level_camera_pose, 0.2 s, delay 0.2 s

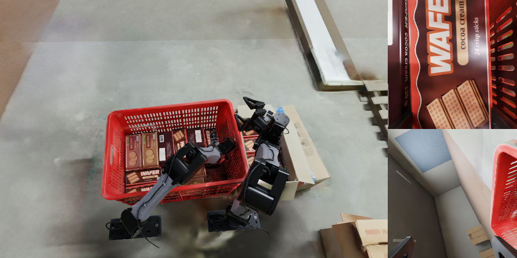R 190 772 510, -54 12 83, -27 91 -31, 91. L 95 1131 449, -1 89 45, 99 -4 10, 81. Camera 1294, -1 88 47, 100 1 0
R547693377446512583473591469091 L524783362499589545599496510081

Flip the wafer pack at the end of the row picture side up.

R547693377446512584473591470092 L525773363502588547599493510080
